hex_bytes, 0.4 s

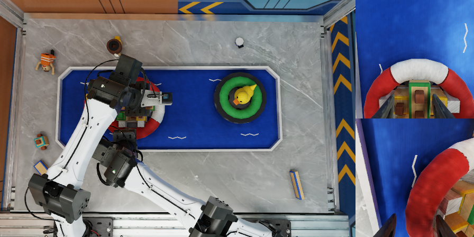R -162 811 14, -8 92 38, -3 -38 92, 52. L -92 770 126, 34 94 3, 1 3 -100, 52. Camera 860, 1 100 10, 100 -1 0

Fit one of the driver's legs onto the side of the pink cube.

5F288273A8677D38958E870446063EB1D8E23BE2D5
